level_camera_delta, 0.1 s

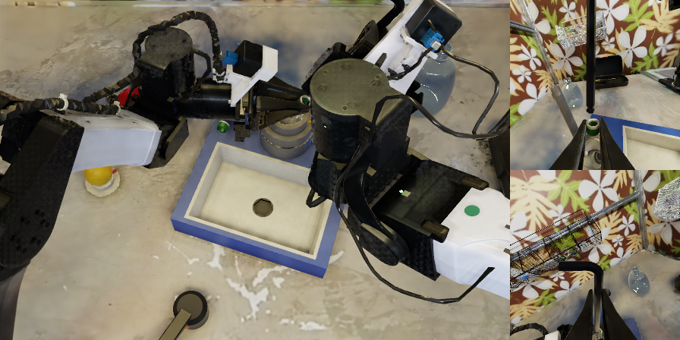R 128 393 376, 28 8 96, 87 41 -29, 11. L 64 549 406, 100 4 -2, -2 14 -99, 17. Camera 696, 0 88 48, 100 0 0

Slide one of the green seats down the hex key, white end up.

R501505499499500499489 L500503501499499501499
